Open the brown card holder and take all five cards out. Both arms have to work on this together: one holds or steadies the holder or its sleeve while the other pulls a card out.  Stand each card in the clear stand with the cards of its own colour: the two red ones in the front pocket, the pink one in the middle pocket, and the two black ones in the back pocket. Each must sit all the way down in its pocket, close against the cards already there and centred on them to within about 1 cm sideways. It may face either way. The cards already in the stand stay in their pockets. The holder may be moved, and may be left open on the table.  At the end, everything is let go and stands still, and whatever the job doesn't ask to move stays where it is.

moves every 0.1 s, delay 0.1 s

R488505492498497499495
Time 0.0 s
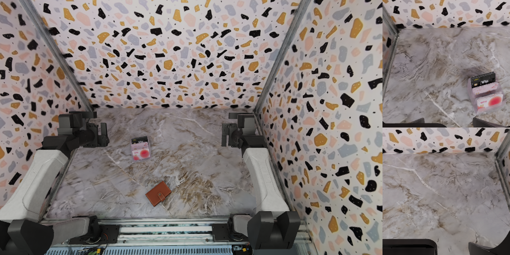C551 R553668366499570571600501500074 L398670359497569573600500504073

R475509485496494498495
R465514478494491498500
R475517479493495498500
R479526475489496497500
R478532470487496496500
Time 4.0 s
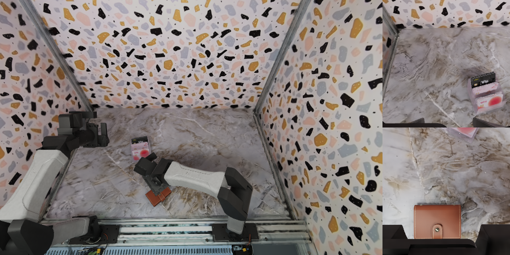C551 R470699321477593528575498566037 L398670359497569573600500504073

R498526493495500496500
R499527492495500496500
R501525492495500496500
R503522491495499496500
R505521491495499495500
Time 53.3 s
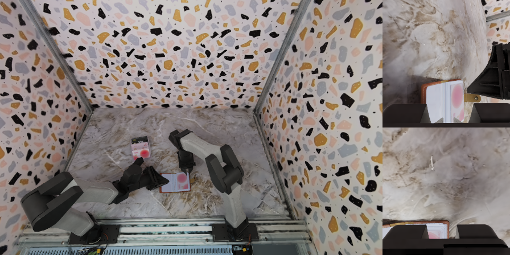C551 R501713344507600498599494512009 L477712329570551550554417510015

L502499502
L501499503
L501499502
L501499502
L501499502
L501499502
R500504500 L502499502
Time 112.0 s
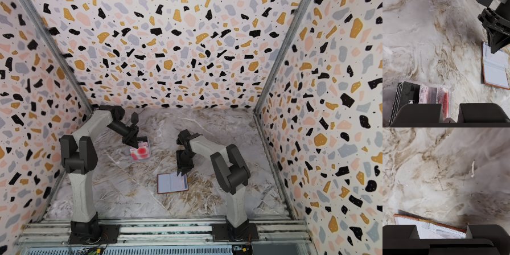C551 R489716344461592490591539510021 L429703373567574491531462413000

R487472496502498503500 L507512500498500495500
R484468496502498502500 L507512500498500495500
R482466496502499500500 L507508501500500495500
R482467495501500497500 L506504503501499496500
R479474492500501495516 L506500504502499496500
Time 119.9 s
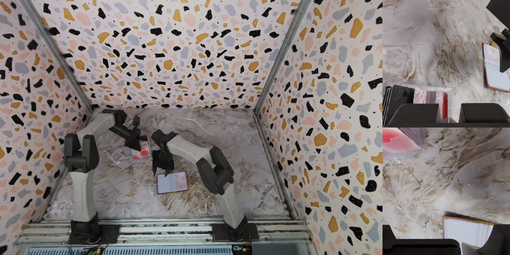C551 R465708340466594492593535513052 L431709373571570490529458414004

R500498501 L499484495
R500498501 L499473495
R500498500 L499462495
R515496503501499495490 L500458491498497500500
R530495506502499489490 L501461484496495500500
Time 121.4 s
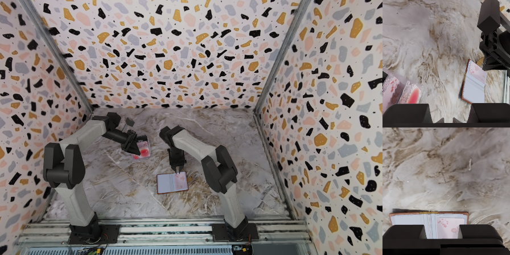C551 R489706344499600496599501515011 L436698358577564502548445432013

R528514505502497493500 L518478479492475490507
R523521501500498496500 L521480482493475489507
R518526502 L524483483493475489500
R510520505 L525487483493474489500
R505512507503498502500 L525490484493473489500
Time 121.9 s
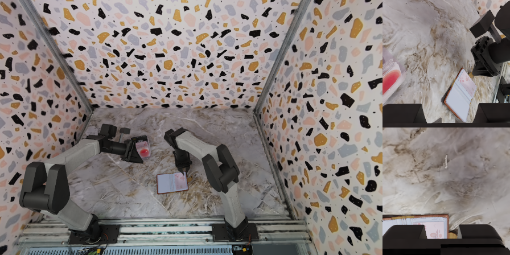C551 R498711344508600496598492516011 L443697346579558517559433454020

R501507507503498502500 L524494487493472490500
R502506505502498502500 L524497490493471490500
R503505504 L525500493493471491496
R503505503 L525502494493470490500
R504505503 L524503495493469490500
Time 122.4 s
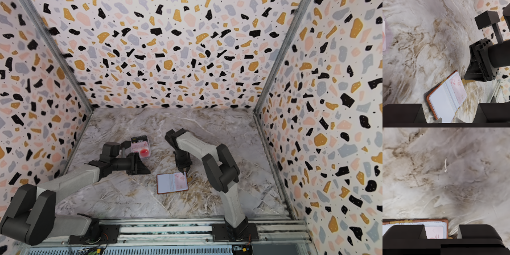C551 R497712345507600497598493517011 L455703333577554532562423481013

R504505503 L523504495493468489500
R503505503 L523503500494468489500
R504505503 L522501505495469489500
R504505503 L515495512498474491500
R504505503 L512495517499480492500
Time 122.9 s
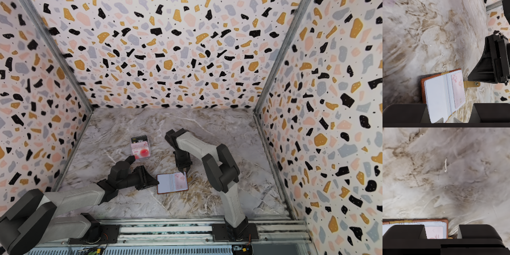C551 R497712345507600497598493517011 L466709325572554545559419503015

R503505503 L509499517499484495500
R503505503 L509504511499489496500
R503504502 L509504507499492497500
R503504501 L507501507500493497500
R503504501 L506500506500493497500
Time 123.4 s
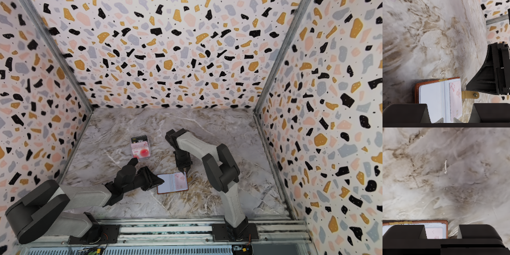C551 R498713345507600498598494517011 L471711329568551552555417510015

R503504501 L506500506500494497500
R503503501 L506500505499495498500
R503503501 L505501505499495498500
R503503501 L504498505499495498500
R503503501 L503495505500496497500
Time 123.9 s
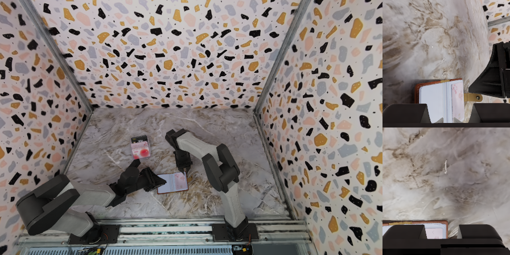C551 R498713345507600498598494517011 L474714329567552554555417511015

R503503501 L502493505500496497500
R502502501 L502493505500496498500
L501495504499496498500
L501496504499497499500
L501496504499497498500
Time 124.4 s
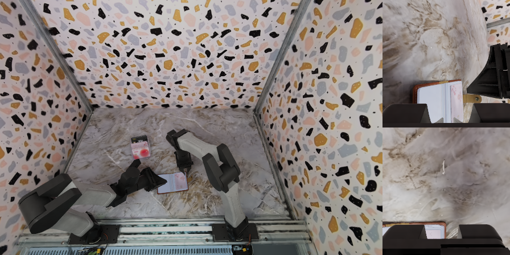C551 R498714345507600498598494518011 L474713330567550555554417511015

L501496503499497499500
L501495503499497498500
L501495503499497498500
L501495503499497498500
L501495503499497498500
L500495503499497499500
L500495503499497499500
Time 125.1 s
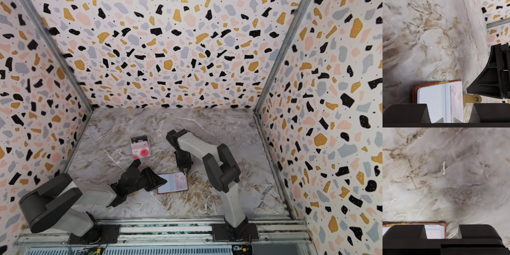C551 R498713346507600498598494518011 L474713330567550555554416511015

L500496503
L501496502
L501496502
L501496502
L500496502
L500496503
L500495503
L500496502
L500496502
L500496502
L500496502
L500495502
R500504500 L500496502
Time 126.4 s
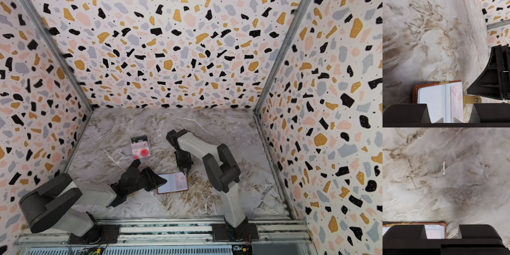C551 R498713346507600498598494518011 L474713330566550555553416512015

R500510500 L501496502
R500515500 L501496501
R500517500 L501496501
R499515502 L501496501
R498513502 L501496501
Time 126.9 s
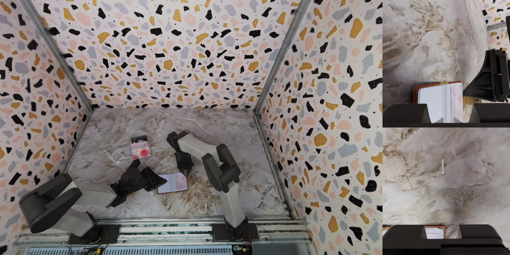C551 R499717345507600498598494518011 L474713330566550556553416513015

R498511502 L501496501
R498511503 L501496501
R498511503 L501496501
R498511502 L501497502
R498510502 L501497502
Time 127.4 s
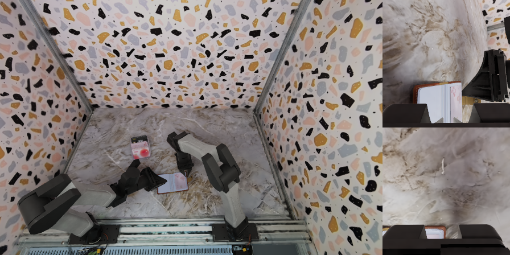C551 R499717345507600498598494518011 L474713330566551556553416513015

R498510503 L501497502
R493510502 L501497502
R489510502 L501497502
R485510502 L501497502
R483510503 L501497502
R481511503 L501498501
R481512503 L501498501
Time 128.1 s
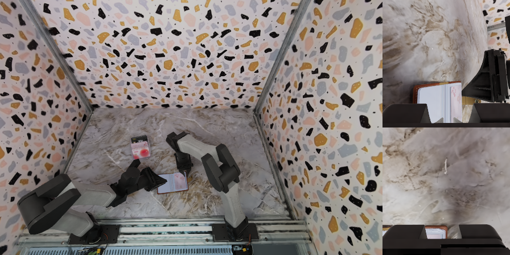C551 R498717345506600499598494519011 L474713330566551556553416513015

R482513504 L501498501
R483514503 L501498501
R485514504 L501498501
R488514504 L501498501
R490515504
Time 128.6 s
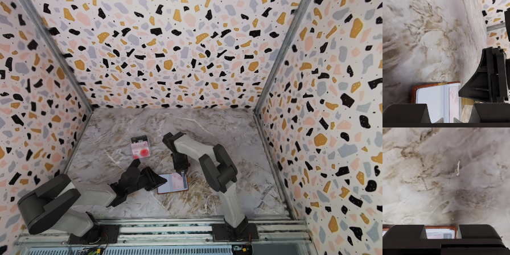C551 R494716345506600499598494520011 L475712330566550556553416513015

R491514504
R491515504
R491515504
R491516504
R500500500500500500500
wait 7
L506503501
L513506502
L512506502
L512509503
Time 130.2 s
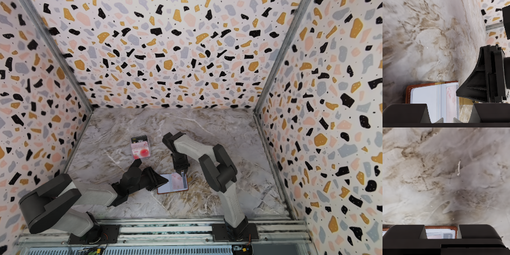C551 R494716345506600499598494519011 L477712330566551555553416513015

L510508505
L510506505
L510504506
L509502506
L510503506
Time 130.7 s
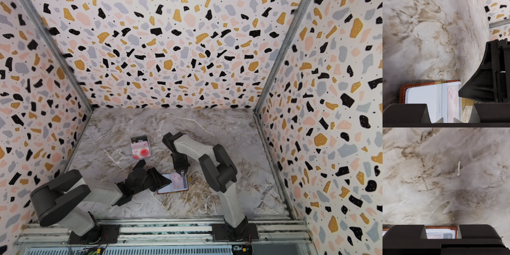C551 R494716345506600499598494519011 L480715330566552555554417514015

L510503505
L510504504
L509504504
L506504504
L504502504
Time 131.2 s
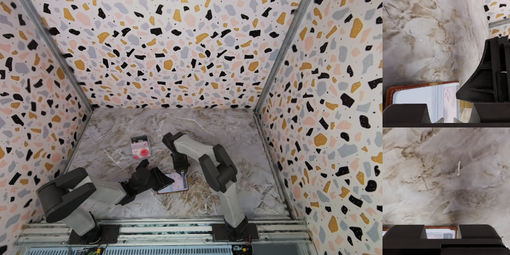C551 R494716345506600499598494519011 L484715331566552555554417514015

L503502503
L503502503
L502502503
L502502503
L502502503
L502502503
L502502503
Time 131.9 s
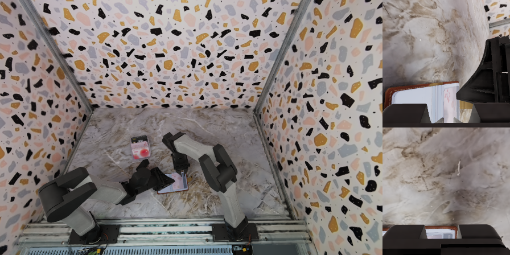C551 R494716345506600499598494519011 L484716331565552555554417514015

L502501502
L501500502
hold
hold
hold
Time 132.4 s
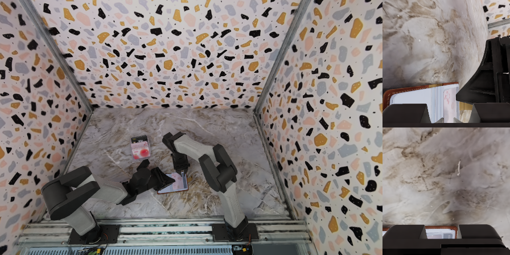C551 R494716345506600499598494519011 L484716332566551556553416513015

L500500501500500500486
L500500501500500500486
L501497501
L502496502
L502496502
L501496502
L501496502
L501496502
R501501501 L502496502
R503501501 L502496502
R505502501 L497497501
R506503501 L493499500
R505503500 L486499499
R505502500 L482499496
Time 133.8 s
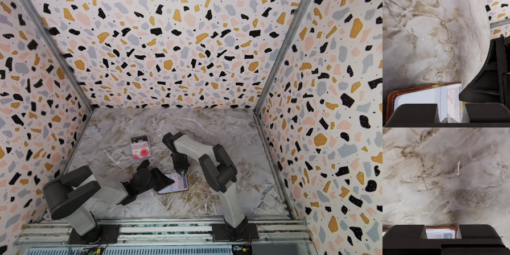C551 R494716344506600499598494519011 L484717331565552555554417514004

R505502500 L474499495
R507502500 L470499493
R509502499 L469498491
R509502499 L470499489
R509502499 L472499488500503502500
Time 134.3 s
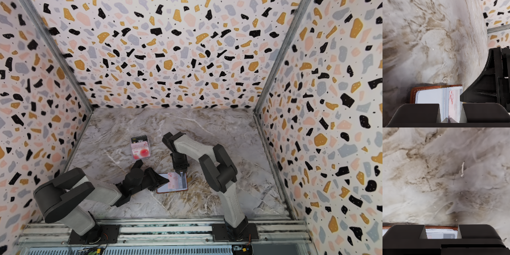C551 R493717345504600499598497519011 L477715332565549558551415514002

R509502499 L472500486499503502499
R509502499 L474500484498504503499
R509502499 L476501482496504504500
R508502499 L481499481495505505500
R506502498 L484499480494505506500
